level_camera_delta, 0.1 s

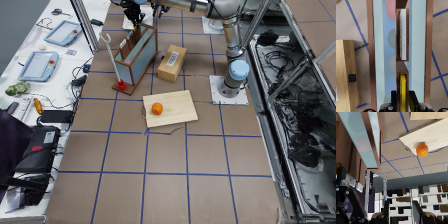R -43 622 1001, -32 52 -79, 93 -1 -38, 34. L -174 695 1001, 1 100 -1, -92 2 38, 19. Camera 1017, 3 87 49, 100 -4 0

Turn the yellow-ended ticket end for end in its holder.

R500500500500500500499 L497499495500500501511
